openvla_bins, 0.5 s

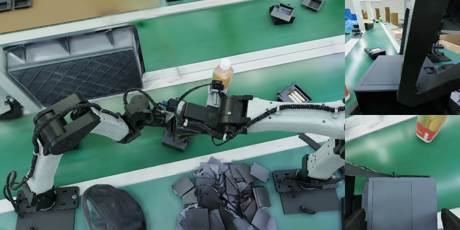R 105 11 801, -5 -10 99, 99 10 6, 93. L 73 19 837, 100 7 -4, -8 90 -44, 83. Camera 884, -2 -43 -90

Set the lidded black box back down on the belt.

127 129 128 128 128 128 185 128 128 128 128 128 128 163
